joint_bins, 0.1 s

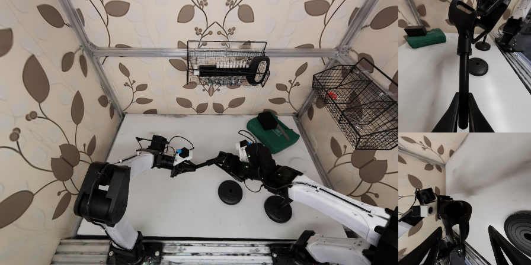R joints 39 76 49 -9 -14 61, 279 -25 182, 45 69 -57, -3 -62 -78, 79. L joints -11 100 55 -23 65 65, 305 95 116, -1 -92 -40, -100 1 1, 16. Camera -55 62 802, 63 1 -77, 1 -100 0

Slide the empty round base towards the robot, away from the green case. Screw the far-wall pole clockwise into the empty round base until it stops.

127 128 128 127 127 128 216 128 128 128 128 128 128 0
